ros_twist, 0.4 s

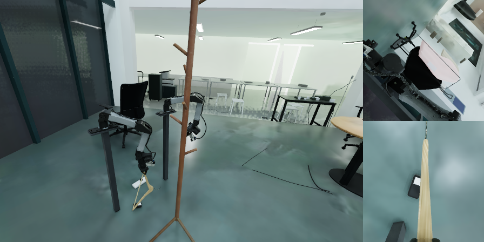R 160 -75 419, 1 18 -98, 98 -20 -2, 12. L 270 298 703, 24 -92 -32, 71 -6 70, 59. Camera 1148 -680 1417, -63 67 -38, 71 70 5

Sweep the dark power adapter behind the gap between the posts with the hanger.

right_twist: {linear: {x: -0.002, y: -0.003, z: 0.000}, angular: {x: 0.00, y: 0.00, z: 0.00}}
right_gripper: {position: 0.000}
left_twist: {linear: {x: 0.000, y: 0.000, z: 0.000}, angular: {x: 0.00, y: 0.00, z: 0.00}}
left_gripper: {position: 0.060}
